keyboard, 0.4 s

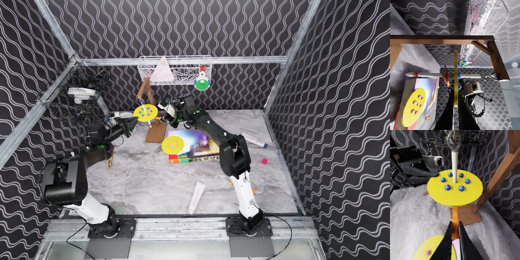R -172 637 590, -88 41 25, 27 0 96, 12. L -302 617 568, 69 0 72, -1 -100 1, 5. Camera 867, -1 78 63, 100 1 0

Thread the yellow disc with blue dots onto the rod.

R> a10 w3 x12 L> f1 x5
